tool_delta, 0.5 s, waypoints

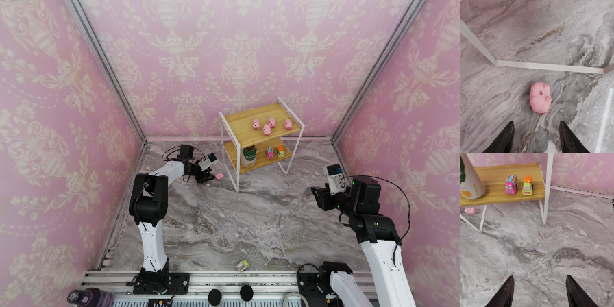R 325 649 365, -21 59 78, 97 0 26, 56. L -104 849 562, 63 72 29, 43 -2 -90, 49. Camera 906, -1 77 63, 100 1 0

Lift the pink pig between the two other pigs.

R500500500500500500501 L498506554501498499501
